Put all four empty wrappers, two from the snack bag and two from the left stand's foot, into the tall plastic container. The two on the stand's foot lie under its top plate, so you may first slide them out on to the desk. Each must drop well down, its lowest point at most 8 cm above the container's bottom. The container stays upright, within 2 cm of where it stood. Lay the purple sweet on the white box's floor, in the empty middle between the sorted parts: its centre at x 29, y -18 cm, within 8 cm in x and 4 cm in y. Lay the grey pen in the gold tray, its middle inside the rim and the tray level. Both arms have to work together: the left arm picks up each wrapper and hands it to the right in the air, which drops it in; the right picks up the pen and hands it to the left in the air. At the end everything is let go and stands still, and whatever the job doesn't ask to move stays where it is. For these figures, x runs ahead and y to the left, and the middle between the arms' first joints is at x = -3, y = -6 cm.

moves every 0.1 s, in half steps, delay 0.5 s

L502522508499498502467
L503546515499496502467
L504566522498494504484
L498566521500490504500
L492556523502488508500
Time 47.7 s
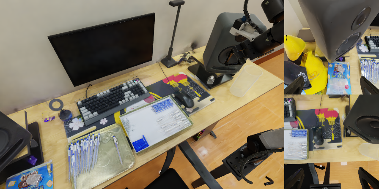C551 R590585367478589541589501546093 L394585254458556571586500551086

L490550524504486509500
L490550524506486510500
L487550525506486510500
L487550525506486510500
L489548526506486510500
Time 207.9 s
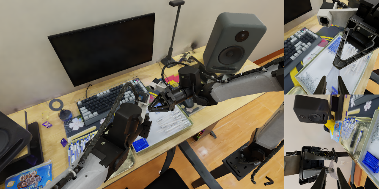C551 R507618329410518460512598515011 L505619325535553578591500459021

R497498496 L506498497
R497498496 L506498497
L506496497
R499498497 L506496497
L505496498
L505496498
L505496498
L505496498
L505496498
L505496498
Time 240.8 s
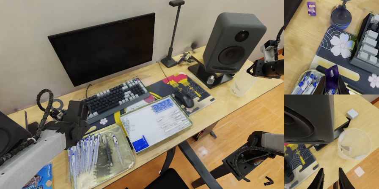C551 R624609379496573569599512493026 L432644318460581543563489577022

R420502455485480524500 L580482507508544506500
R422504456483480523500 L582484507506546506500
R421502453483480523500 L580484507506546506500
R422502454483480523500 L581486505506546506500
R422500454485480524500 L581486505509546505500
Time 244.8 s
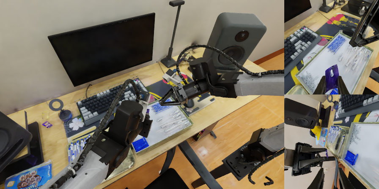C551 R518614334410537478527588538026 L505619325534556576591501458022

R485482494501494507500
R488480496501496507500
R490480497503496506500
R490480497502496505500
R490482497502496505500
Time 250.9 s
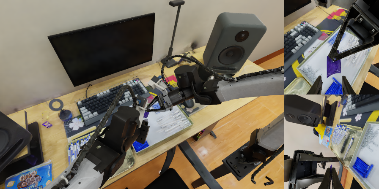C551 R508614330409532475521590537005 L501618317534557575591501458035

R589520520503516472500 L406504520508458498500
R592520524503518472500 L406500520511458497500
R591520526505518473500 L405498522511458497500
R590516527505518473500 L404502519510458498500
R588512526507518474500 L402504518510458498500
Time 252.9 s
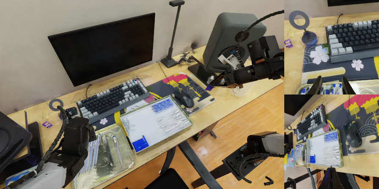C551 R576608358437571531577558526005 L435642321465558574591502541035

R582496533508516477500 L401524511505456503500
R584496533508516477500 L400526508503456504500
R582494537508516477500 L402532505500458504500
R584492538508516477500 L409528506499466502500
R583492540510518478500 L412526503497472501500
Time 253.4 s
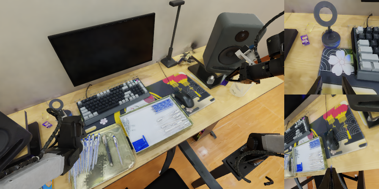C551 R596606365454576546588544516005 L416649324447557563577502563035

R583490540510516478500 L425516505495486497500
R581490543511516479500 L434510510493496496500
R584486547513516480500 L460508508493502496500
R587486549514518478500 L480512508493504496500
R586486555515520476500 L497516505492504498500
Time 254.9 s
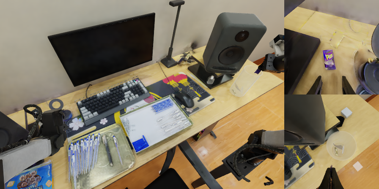C551 R636605382503576565599508486005 L393656328437558551563501578035

R515510531505510496500
R515512531504510497500
R511510526504508497500
R507510522503506499500
R505510516
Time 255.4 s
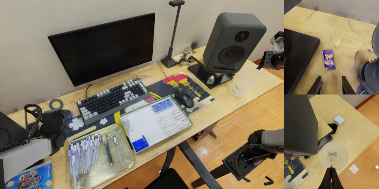C551 R640604387511572568598503481005 L393655328437558551563501578035

R503510515
R502512513
R502512513
R502510510
R499506506
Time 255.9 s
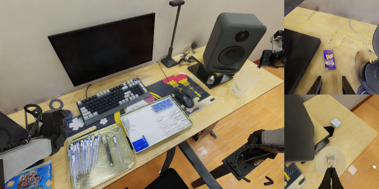C551 R641604390516571569597500478005 L393655328436558550563502578035

hold
hold
hold
hold
hold
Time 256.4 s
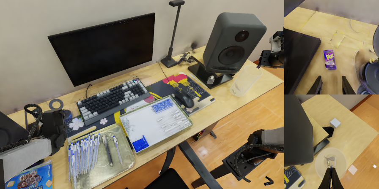C551 R642606391516571568597501476005 L393655328436558550563502578035

R502520505 L490502506
R502538513 L480502512
R503552515 L470504518
R505554516 L463506519
R504540514 L466508518499502497500
R504532514505500498500 L474510518
R504514514507500499500 L481514519502506496500
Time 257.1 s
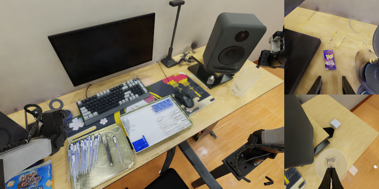C551 R642608392516571568597501476005 L392655328436558550563502578035

R503502511505500498500 L482518520502506496500
R502494508 L485522515
R502492505 L488520514
R501496503503500499527 L495518509499504497500
R501496503503500499527 L498518508
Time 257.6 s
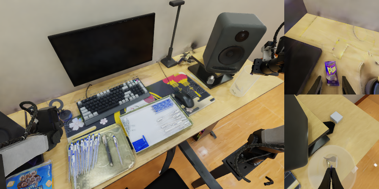C551 R642619393515573567597501476005 L386656332435557550562501579035

R501498503503500499515 L499512506
L499508506
R499486493 L499506506
R498474487 L499506506
R497464485 L500506504
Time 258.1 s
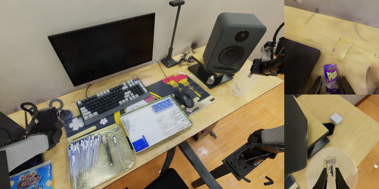C551 R642618394516571569597501476031 L384660333435558550562502578035

R497458485 L500506504
R497456489 L498506504
R498460490 L499506502
R497464489 L498506499
R498464487 L501506498
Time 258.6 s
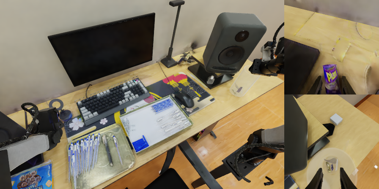C551 R642618393516571568597501476031 L384660333435558550562502578035

R499462488 L501506498
R498462490 L502506496
R499468493 L502506496
R501474494 L500506496
R500478496 L500506496
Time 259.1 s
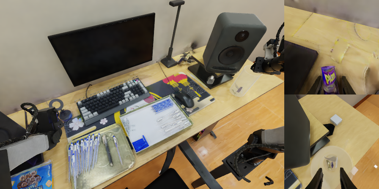C551 R641614392516571568597501476031 L384660334436558552563501577035

R500478496 L502506496
R500476496 L502506496
R502476496 L502506496
R501478498 L502506496496500498492
R501486498 L502506496496500498492
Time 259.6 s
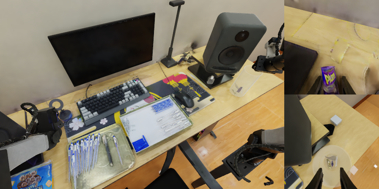C551 R641613391516572568597501476031 L384660334436558552563501577035

L502506496496500498495
L504506497
L504506497
L504506497
L503504499
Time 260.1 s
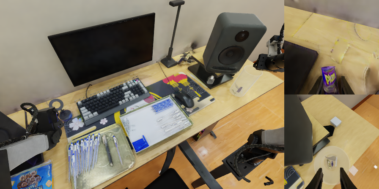C551 R641609391516570569597501476031 L384660334436558551563501578028

L501504498
L501504498
L501504498
L501504498500500500492
L501506498500500500492
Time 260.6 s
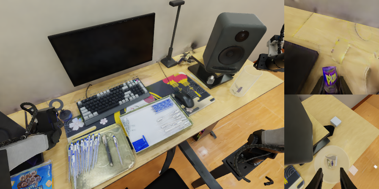C551 R641610390516571569597501476031 L384660334436558551563501578028

L501504498500500500495
L501504498
L501504498
L501504498500500500506
L501504498
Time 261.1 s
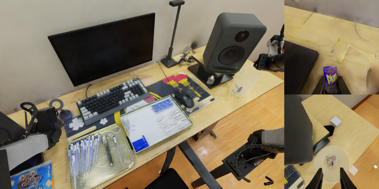C551 R641610390516571569597501476031 L383660334436558551563501578024

L501504498
L501504498
L501504498
L502504496
L502504496
L502504496
L502504496
L502504496
L502504496
L502504496
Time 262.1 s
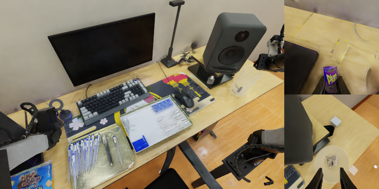C551 R641610390516571569597501476031 L383660334436558551563501578024

L500504496
L500504496
L500504496
L501504498
L500496504502500501500
L498490508506500501500
L498484508508500502500
L501480507508500502500
L507476499504500500500
L511472492500500500500
L516466486
L521462482498498499500
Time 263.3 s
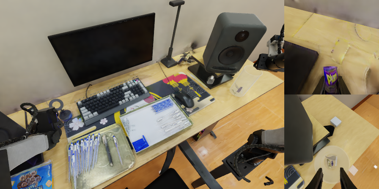C551 R641609391516571569597501476031 L383660334436557551563500578024

L525462484497500501500
L524460488
L521460491
L513458498
L512458499505498503500
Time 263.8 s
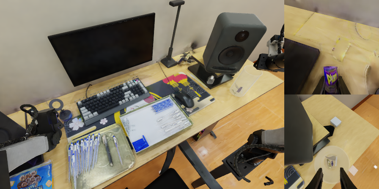C551 R641609391516571569597501476031 L385660331437558551563500578023

L512458499507498504500
L514458499506498506500
L517458498506500506500
L512458502506500506500
L509458505507500504500
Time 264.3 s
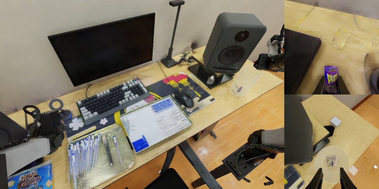C551 R641609391516571569597501476031 L389660329437560549563502578023

L504458509507500504500
L502458510507500504500
L502458510507500504500
L502458510507500504500
L502460510509500505500
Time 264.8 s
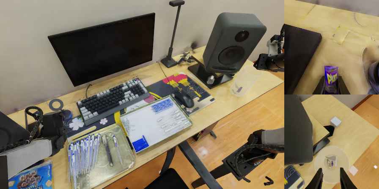C551 R641609391516571569597501476031 L391660327436560548563503578023

L498462512510500503500
L494462515512500504500
L491462518513498505500
L491466518513498505500
L492472516512498504500
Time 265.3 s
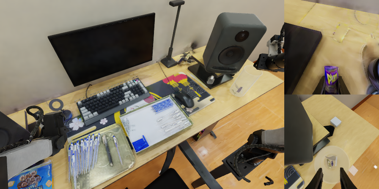C551 R641609391516571569597501476031 L393660326437562547563505578023

L492480514510498503500
L494484511505500503500
L495488509
L497490505
L499492506
